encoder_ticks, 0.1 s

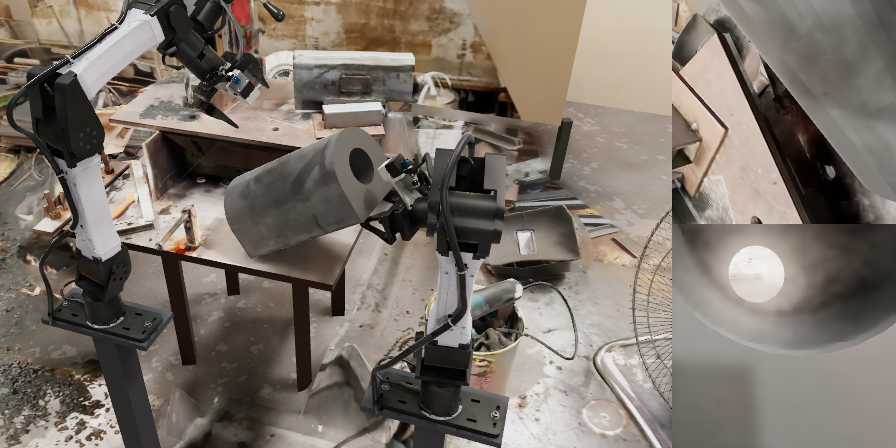R joints 8 83 36 8 -60 -40, 298 -118 150, 26 92 -30, 96 -24 10, 83. L joints -15 90 106 -74 23 103, 335 155 313, 38 -50 -78, -70 40 -60, 92. Camera -707 -382 845, 77 27 -57, 33 -95 0
2144,2988,2462,2144,1365,1595,83,1878,3072,3253,1208,2308,3224,92

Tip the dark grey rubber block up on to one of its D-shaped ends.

2179,3008,2516,2074,1400,1605,82,1874,3073,3255,1213,2302,3220,92
